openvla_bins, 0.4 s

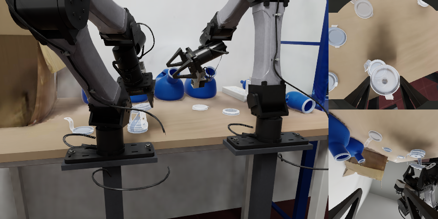R 31 -141 920, -90 43 5, 21 53 -82, 90. L -70 -15 782, 18 74 65, 98 -11 -15, 62. Camera 276, 0 -96 -26

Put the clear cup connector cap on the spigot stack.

128 128 128 128 128 128 250 126 134 129 129 127 143 137
